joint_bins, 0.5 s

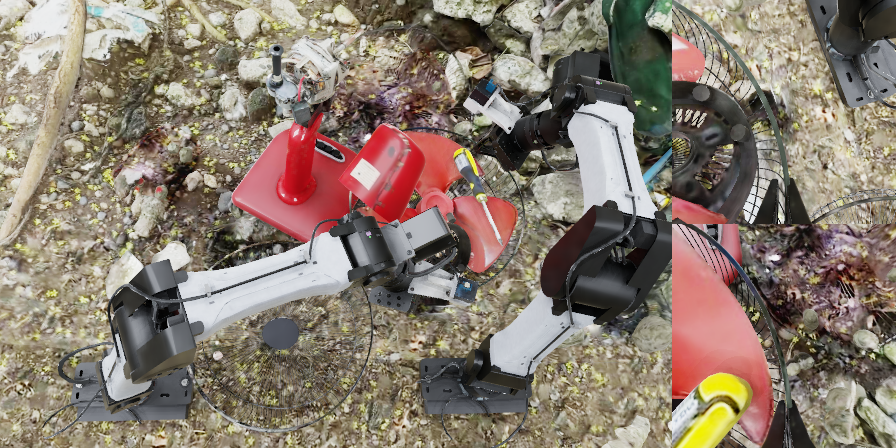R joints -13 110 94 -67 -28 -63, 399 -310 140, 21 44 -87, 79 -60 -11, 3. L joints -68 117 102 -50 15 38, 140 -170 134, -9 -46 -88, -94 32 -8, 7. Camera 0 2 883, 32 -6 -95, -1 -100 6

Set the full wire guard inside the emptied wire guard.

144 91 86 142 129 146 0 114 90 82 140 122 115 0
